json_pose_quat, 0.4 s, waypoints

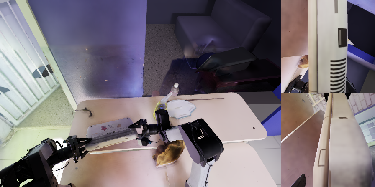R 303 9 67, 2 98 -22, 50 18 85, 65. L 235 217 91, 49 -85 -21, 47 6 88, 40. Camera -92 -4 800, 68 -5 -73, -5 -100 2
{"right": {"position": [0.303, 0.009, 0.067], "rotation": [0.152, -0.207, -0.753, -0.606], "gripper": 0.065}, "left": {"position": [0.235, 0.217, 0.091], "rotation": [0.629, 0.686, 0.364, 0.024], "gripper": 0.040}}

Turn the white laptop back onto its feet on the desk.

{"right": {"position": [0.311, 0.024, 0.070], "rotation": [0.146, -0.198, -0.745, -0.620], "gripper": 0.058}, "left": {"position": [0.239, 0.217, 0.101], "rotation": [0.652, 0.670, 0.354, 0.032], "gripper": 0.029}}
